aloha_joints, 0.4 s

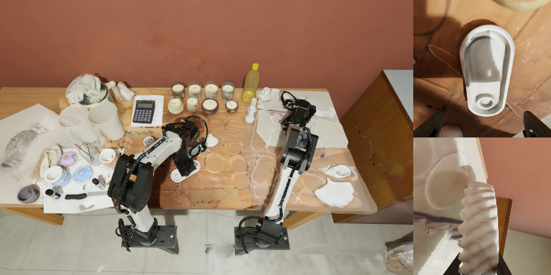R joints -21 145 100 25 26 -84, 592 -527 62, 63 -71 -30, 23 -20 95, 31. L joints -24 100 70 -63 -1 33, 273 104 67, -3 4 -100, -84 -55 0, 86. Camera -110 -14 948, 51 2 -86, 2 -100 -1
[-0.418, 1.742, 1.226, -1.100, -0.025, 0.570, 0.92, -0.364, 2.528, 1.742, 0.440, 0.459, -1.458, 0.33]

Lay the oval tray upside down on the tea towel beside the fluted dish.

[-0.418, 1.742, 1.226, -1.100, -0.025, 0.570, 0.93, -0.365, 2.527, 1.740, 0.484, 0.465, -1.446, 0.19]
